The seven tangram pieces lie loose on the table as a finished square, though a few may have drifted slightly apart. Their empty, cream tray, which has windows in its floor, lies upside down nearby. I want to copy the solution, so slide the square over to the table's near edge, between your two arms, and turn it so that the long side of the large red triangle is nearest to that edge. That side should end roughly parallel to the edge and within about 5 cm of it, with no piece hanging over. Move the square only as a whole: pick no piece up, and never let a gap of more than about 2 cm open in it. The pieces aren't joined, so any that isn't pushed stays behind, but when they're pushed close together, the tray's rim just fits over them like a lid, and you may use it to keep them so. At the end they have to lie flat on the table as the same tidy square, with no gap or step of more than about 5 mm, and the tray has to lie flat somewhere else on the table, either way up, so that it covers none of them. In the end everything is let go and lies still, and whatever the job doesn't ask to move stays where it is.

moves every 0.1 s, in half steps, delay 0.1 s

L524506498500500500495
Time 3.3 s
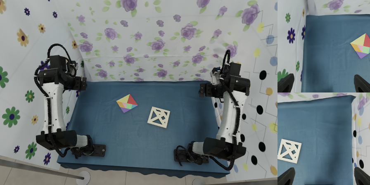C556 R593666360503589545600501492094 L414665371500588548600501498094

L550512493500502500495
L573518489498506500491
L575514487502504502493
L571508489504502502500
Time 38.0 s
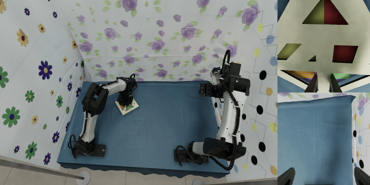C556 R593666360503589545600501492094 L475740377497599488597500477019

L500500504
hold
hold
hold
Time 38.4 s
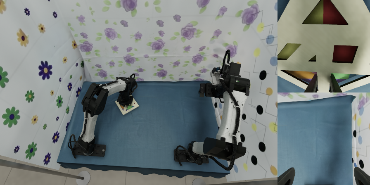C556 R593666360503589545600501492094 L475740378498599489597500477019

L500500502500498500514
L500500500500498500510
L500500500500498500505
hold
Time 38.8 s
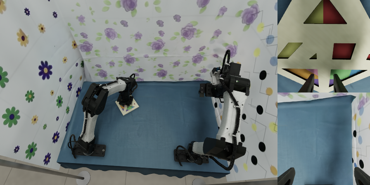C556 R593666360503589545600501492094 L475740378498599489597500477030

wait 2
L500504500
L500506500
L498506500
L498506500
L498504498
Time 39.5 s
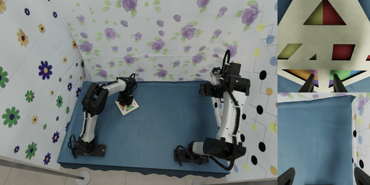C556 R593666360503589545600501492094 L475740378498599489597500477030

L498504498
L498504498
L498504498
L498504500
hold
L500504500
L500506498
L500506500
L500504500
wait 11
L500504500500500500495
L500504500500500500495
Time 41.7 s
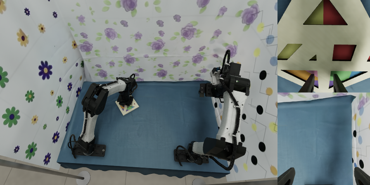C556 R593666360503589545600501492094 L475740378498599490597500478029

L506504495500506500495
L509504493500510500495
L519504486500518500495
L528504477500526500495
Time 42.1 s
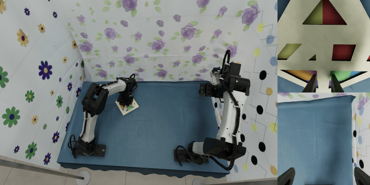C556 R593666360503589545600501492094 L475740377498599490597500477022

L539504468500538500495
L545504462500546502495
L546504458500550502495
L544504458500552502495
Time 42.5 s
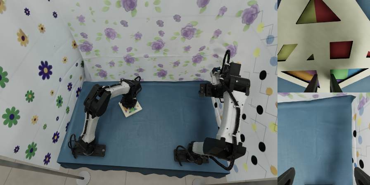C556 R593666360503589545600501492094 L482740372497599490593499462019

L540504458500552502508
L536504458500552502500
L536504458500552502500
L534504457500554504500
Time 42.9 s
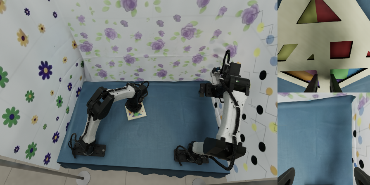C556 R593666360503589545600501492094 L490740365496599490581498442019

L534504455500554504500
L532504455502554504500
L530504455502554504500
L526504455503554506500
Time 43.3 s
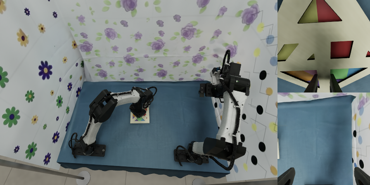C556 R593666360503589545600501492094 L496740357495599491565497424019

L526504455503554506500
L526504453503554506500
L524504454505554506500
L520504454505554506500
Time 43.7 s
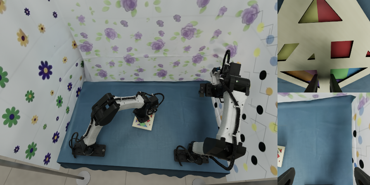C556 R593666360503589545600501492094 L502740349493599492544496410019

L520504454505554506500
L518504454505554506500
L518504452505554506500
L518504452505554506500
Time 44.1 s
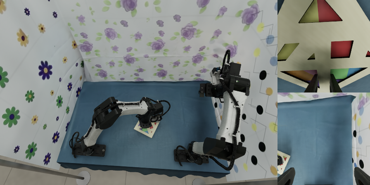C556 R593666360503589545600501492094 L507740340492600495521496402019

L516504452504552504500
L515504450504554504500
L513504451504554504500
L515504444504554504500
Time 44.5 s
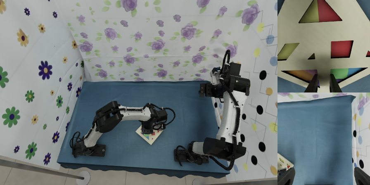C556 R593666360503589545600501492094 L510740332491600498498498400019

L515506442502554504500
L513506443502554504500
L511506441502554502500
L511506443502554502500
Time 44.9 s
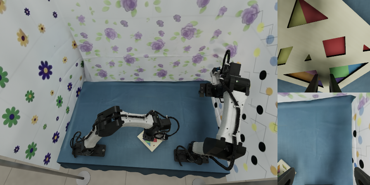C556 R593666360503589545600501492094 L513740322490600501473498404018

L509506443502554502500
L508506439500554502500
L506506453500542502500
L504506455500538502500
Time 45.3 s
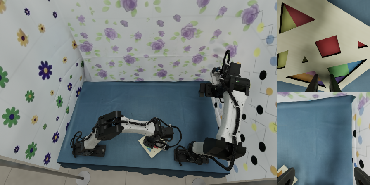C556 R593666360503589545600501492094 L515740313490599504452499412018

L502506462500536500500
L503506464500534500500
L502506474500528500500
L498506478500524502500
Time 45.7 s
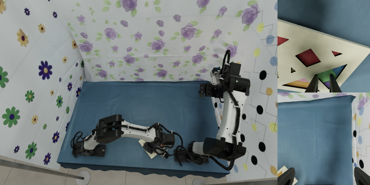C556 R593666360503589545600501492094 L516740307491599506439499420018

L498506480500522502500
L498506476500522502500
L497506472500524502500
L498506478500520502500
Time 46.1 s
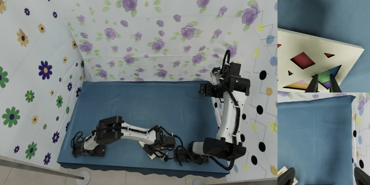C556 R593666360503589545600501492094 L516740305491599506434499425018

L498506482500518502500
L497506484500518502500
L497506488500514500500
L497506490500512500500
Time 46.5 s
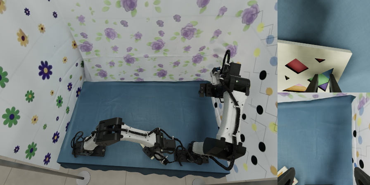C556 R593666360503589545600501492094 L516740302492599507429499429018

L497506494500510502500
L498506496500508502500
L496506496500508502500
L496506496500508502500
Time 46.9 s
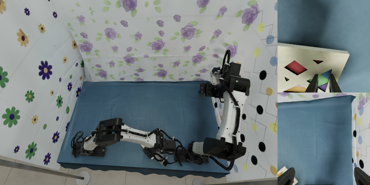C556 R593666360503589545600501492094 L516740302492599507428499431018

L496506496
L496506498
L496506498
L496506500
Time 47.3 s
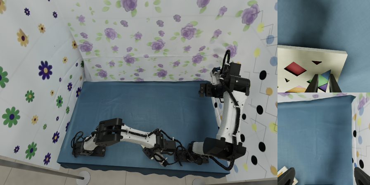C556 R593666360503589545600501492094 L516740301492599507426499433018

L496506500
L496506500
L496506500
L496506500
L496506500
L502486500499498494514
L508466499499498488500
L512460501499498486496
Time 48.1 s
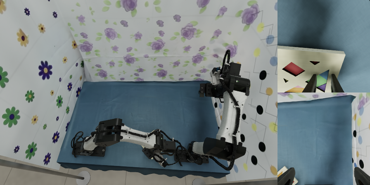C556 R593666360503589545600501492094 L515740301492599507425499434027

L521452506499496484488
L517450510499484484500
L513446515497472486500
L512446523497458486507
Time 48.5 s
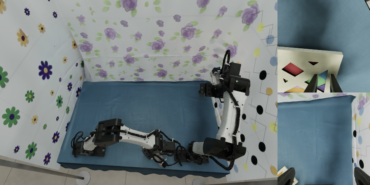C556 R593666360503589545600501492094 L516739300493600507425500433020

L511448527495448486507
L507450535495440488509
L506448540493438489505
L504450540493436489507
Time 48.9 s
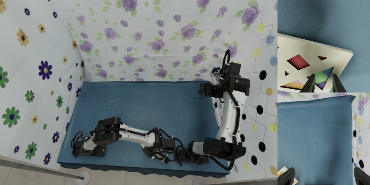C556 R593666360503589545600501492094 L516739303494600506439501421029

L504452538493436489505
L501456536495440488500
L501460532495444488500
L501464528495452488500
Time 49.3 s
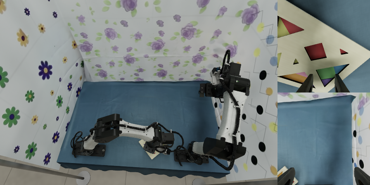C556 R593666360503589545600501492094 L515739308494600503461500408034

L506468524495460488500
L512470521497466486500
L514474519497470486500
L514474519499474486500
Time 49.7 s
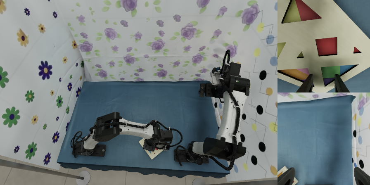C556 R593666360503589545600501492094 L514740310493600501475500403034

L514472517499478488500
L514472517499482488500
L512472517499484488500
L512472517499486490500
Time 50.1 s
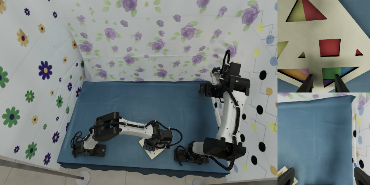C556 R593666360503589545600501492094 L514740310494600501479500402034

L512472517499486490500
L511472515499488490500
L511474507499494492500
L510478499499498492500
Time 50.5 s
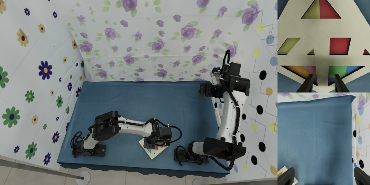C556 R593666360503589545600501492094 L515738312496600501485500401034

L508488497
L504496498
hold
hold
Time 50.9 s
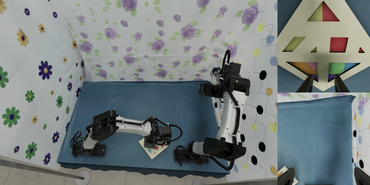C556 R593666360503589545600501492094 L515736312499600500486500401034

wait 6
L502506500
L502512502
L502516502500500500500
L498522502
L494528503
L492530501
